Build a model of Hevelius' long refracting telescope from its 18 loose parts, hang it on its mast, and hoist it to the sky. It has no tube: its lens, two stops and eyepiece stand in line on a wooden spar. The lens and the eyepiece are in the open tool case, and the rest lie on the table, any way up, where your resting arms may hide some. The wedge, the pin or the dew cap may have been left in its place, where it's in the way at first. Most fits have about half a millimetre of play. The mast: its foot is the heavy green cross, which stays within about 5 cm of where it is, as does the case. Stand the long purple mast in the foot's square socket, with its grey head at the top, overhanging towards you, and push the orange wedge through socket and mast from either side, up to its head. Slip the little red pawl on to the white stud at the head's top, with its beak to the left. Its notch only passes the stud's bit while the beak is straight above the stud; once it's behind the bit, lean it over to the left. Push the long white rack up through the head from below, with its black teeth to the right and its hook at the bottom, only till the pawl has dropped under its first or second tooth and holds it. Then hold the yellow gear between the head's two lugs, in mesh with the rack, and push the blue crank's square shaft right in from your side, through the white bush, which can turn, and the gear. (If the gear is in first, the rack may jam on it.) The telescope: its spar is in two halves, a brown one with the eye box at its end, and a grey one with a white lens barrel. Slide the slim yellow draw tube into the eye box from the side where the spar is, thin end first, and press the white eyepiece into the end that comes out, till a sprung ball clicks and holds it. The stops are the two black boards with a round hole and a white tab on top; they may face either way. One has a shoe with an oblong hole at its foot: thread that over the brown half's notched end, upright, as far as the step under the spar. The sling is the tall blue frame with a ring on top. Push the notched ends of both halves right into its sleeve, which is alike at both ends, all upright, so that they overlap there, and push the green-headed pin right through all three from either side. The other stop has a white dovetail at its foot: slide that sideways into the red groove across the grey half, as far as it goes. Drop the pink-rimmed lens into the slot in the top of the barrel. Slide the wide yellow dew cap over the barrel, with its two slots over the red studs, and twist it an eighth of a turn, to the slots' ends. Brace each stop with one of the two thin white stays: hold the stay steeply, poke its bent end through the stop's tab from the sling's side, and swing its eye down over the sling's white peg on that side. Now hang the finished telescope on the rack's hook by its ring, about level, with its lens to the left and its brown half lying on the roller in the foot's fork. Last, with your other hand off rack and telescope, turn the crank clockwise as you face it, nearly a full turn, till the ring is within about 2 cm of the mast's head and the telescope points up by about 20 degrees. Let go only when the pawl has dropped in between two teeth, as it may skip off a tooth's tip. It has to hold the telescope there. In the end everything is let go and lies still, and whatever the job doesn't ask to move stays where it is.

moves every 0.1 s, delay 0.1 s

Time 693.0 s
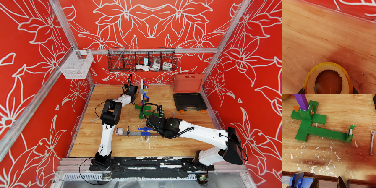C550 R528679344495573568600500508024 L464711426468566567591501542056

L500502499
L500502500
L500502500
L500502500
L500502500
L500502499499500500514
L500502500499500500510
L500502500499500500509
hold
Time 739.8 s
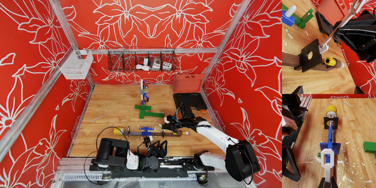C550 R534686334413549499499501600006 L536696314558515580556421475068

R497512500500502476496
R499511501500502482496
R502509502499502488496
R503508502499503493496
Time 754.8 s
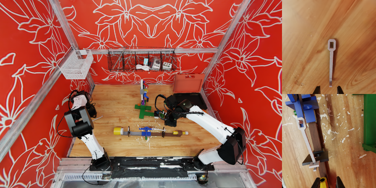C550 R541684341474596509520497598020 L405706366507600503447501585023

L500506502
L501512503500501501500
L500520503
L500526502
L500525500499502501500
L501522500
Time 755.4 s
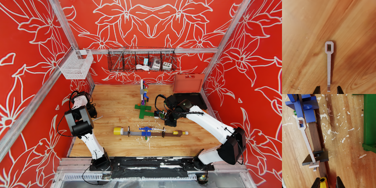C550 R541684341474596509520497598020 L404711366507600502448501585023

L501519501
L501518500
L501518500
L501518499
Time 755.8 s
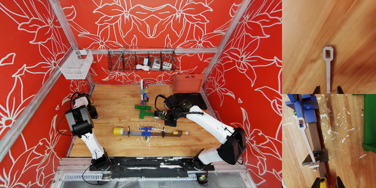C550 R541684341474596509520497598020 L404714367506600503448500586023

L501517499
L501517498
L501516498
L502513498
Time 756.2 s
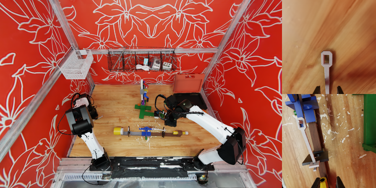C550 R541684341474596509520497598020 L404717367506600504448500586023

L502511498
L502509497
L502509496
L502509496
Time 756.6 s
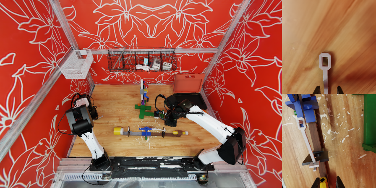C550 R541684341474596509520497598020 L404717367506600504448499586023

L502509496
L501507497
L500504499
hold
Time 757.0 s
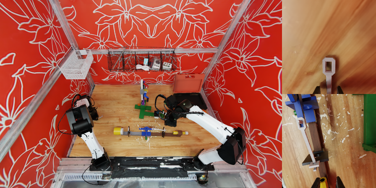C550 R541684341474596509520497598020 L404719366506600503448501586023

hold
hold
L501500499499500500477
L501500499499500500477
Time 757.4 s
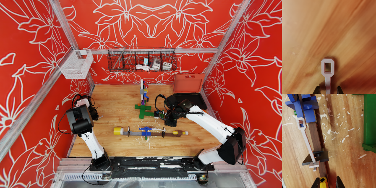C550 R541684341474596509520497598020 L404719367505600503448500586007

L501500499499500499494
L501500499500500499495
L501500499500500499495
L501500499500500499495
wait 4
R493500491502499500500 L503490500500502499495
R486500481504497499500 L506481501501505498496
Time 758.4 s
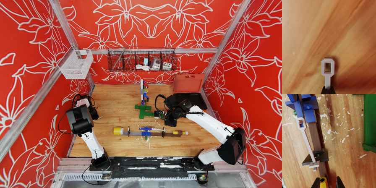C550 R541684341474596509520496598020 L404719366505600503449500586005

R474502470508496499500 L513469502502511497495
R465501466511496500500 L517457506506516496495
R458503470515498502500 L526448510511526495495
R453506477517500503500 L534442510514534494495
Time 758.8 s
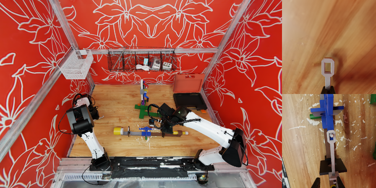C550 R531688328476596512508489599020 L409714366511599501461504592006

R449511484519502506500 L540443509517540493495
R445514490519503508500 L544448507518543492495
R444521497519503510500 L545454505519544492495
R443522501518503512500 L544456504520544492495
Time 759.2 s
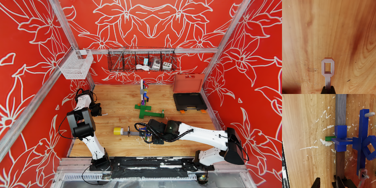C550 R515694319473593525503474597020 L421702367521598507499493600005

R448520508517502514500 L544458504522545493495
R450517512516502515500 L544459503524545493495
R459512518513502515500 L544461501526544493495
R465509520511502514500 L544463499526544493495
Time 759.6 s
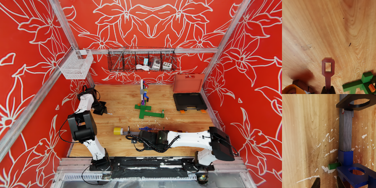C550 R503704319466587537504462593020 L434694367533594512540475588006

R476501516508502511500 L544466495527543492495
R483495511506501509500 L544469494527543492495
R489492507505501506500 L544472492529542492495
R493494505504501504500 L544472492531542492495
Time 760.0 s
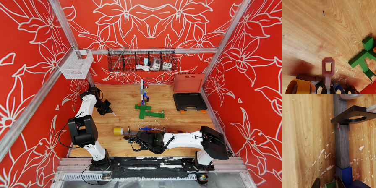C550 R498706321460582541508459591020 L446688365546588514568456558005

R495496504503500503500 L543472492533541491495
R496496504502500502500 L542472493535541491495
R497497503 L540474493537540490495
R498498502 L540476492538539490495
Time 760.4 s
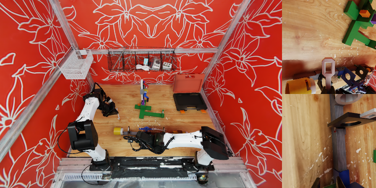C550 R497705322458581542509458590020 L458685359558580512579441517006

R499499501 L539477490539538489495
L539477490540538488495
L538478489542537487495
L537480488543536486495
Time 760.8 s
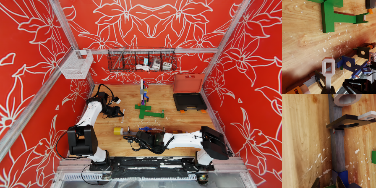C550 R496705322458580542509457590020 L469683353569571510571435471006

L536482485544535485495
L535482485546534484495
L533483484547533483495
L532484484547532482495
